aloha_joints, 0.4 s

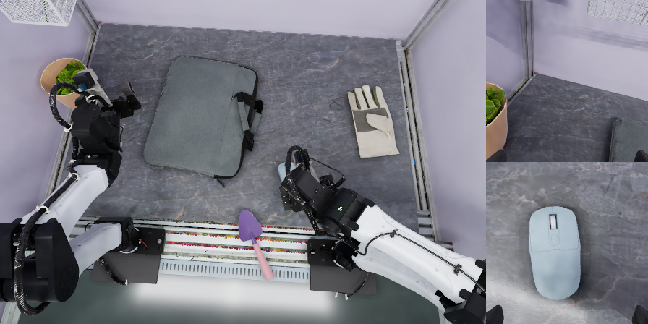R joints 54 57 34 -47 20 31, 169 -172 83, 46 7 -88, 29 -95 8, 93. L joints 4 68 26 32 -9 -8, 379 354 201, 96 22 -18, 25 -96 12, 93. Camera -15 -12 846, 31 1 -95, 6 -100 1
[0.068, 1.184, 0.453, 0.564, -0.165, -0.140, 1.00, 0.936, 0.987, 0.599, -0.815, 0.349, 0.543, 1.00]

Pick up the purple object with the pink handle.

[0.068, 1.184, 0.453, 0.564, -0.165, -0.140, 1.00, 1.180, 1.107, 0.734, -1.033, 0.319, 0.808, 1.00]
